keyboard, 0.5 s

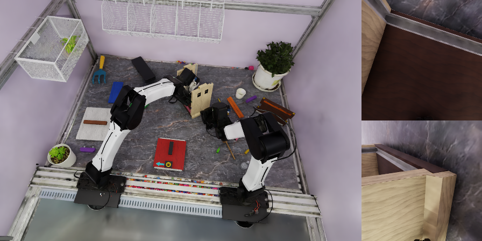R 132 854 541, -37 57 74, 31 82 -48, 0. L 53 860 625, 29 90 33, 74 1 -68, 0. Camera 888, 2 87 50, 100 -2 0

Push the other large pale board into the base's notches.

R> d6 r2 s14 L> d10 r21 w14 i4 l3
